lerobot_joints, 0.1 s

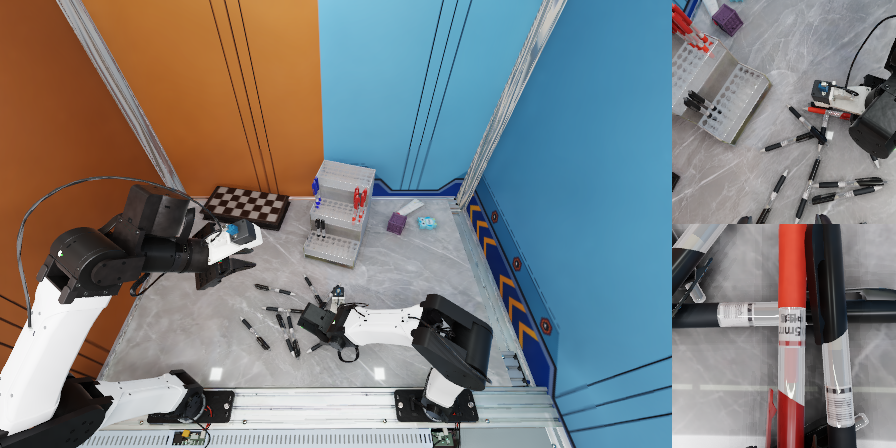R joints 63 94 49 -32 22 61, 190 -62 27, 42 -1 -91, -1 -100 0, 23. L joints -34 69 107 -80 18 40, 189 114 404, 39 -63 -68, -92 -25 -29, 28. Camera -126 -55 878, 65 0 -76, 0 -100 0
{"right_j1.pos": 63.4, "right_j2.pos": 94.2, "right_j3.pos": 48.9, "right_j4.pos": -31.8, "right_j5.pos": 22.1, "right_j6.pos": 61.2, "right_grip.pos": 24, "left_j1.pos": -33.5, "left_j2.pos": 68.9, "left_j3.pos": 107.3, "left_j4.pos": -80.4, "left_j5.pos": 18.3, "left_j6.pos": 39.8, "left_grip.pos": 29}

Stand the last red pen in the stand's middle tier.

{"right_j1.pos": 63.2, "right_j2.pos": 94.5, "right_j3.pos": 48.9, "right_j4.pos": -31.3, "right_j5.pos": 21.9, "right_j6.pos": 61.0, "right_grip.pos": 25, "left_j1.pos": -33.5, "left_j2.pos": 68.9, "left_j3.pos": 107.3, "left_j4.pos": -80.4, "left_j5.pos": 18.3, "left_j6.pos": 39.8, "left_grip.pos": 29}
